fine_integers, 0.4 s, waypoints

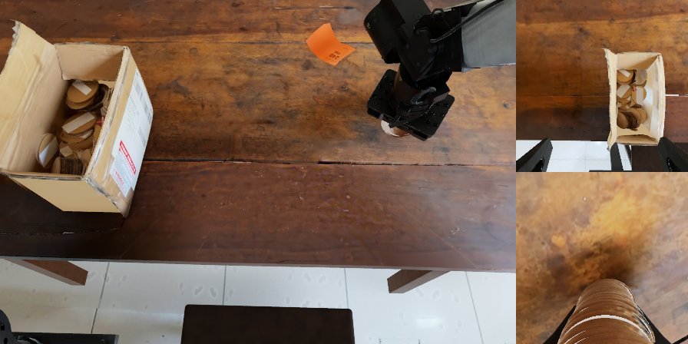R 376 -203 19, 29 -21 -93, -55 -83 1, 49. L 279 357 313, 46 1 -89, 1 -100 -1, 95. Camera 19 18 503, 47 2 -88, 3 -100 -1
37608,-20282,1908,28527,-8566,5228,4937,27896,35660,31265,-30400,-50,-7493,9455

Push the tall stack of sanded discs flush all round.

37714,-20126,1846,28615,-8616,5203,7348,27890,35660,31267,-30401,-50,-7492,9460
